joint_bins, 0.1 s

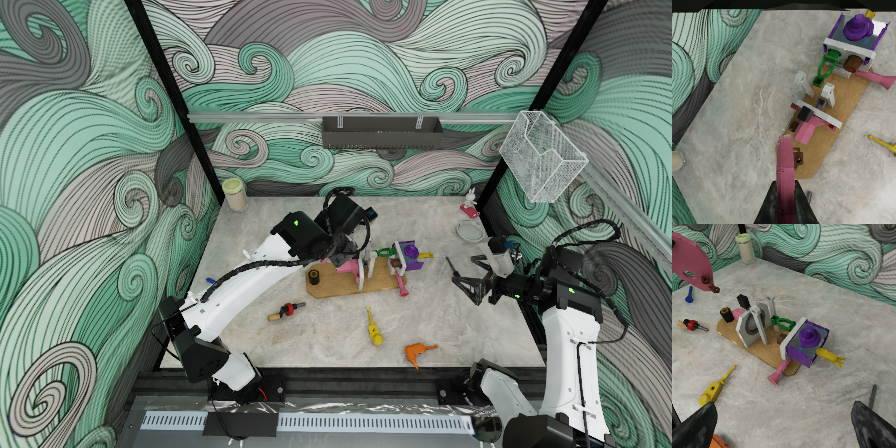R joints -26 52 55 -60 -58 -48, 230 -258 260, 62 64 -45, 68 -73 -8, 95. L joints -48 88 98 -65 -18 12, 287 57 298, 60 -21 -77, -70 -61 -37, 12. Camera -132 66 861, 65 1 -76, 1 -100 0

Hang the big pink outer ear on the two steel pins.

134 130 129 137 143 140 255 132 131 130 127 129 117 0
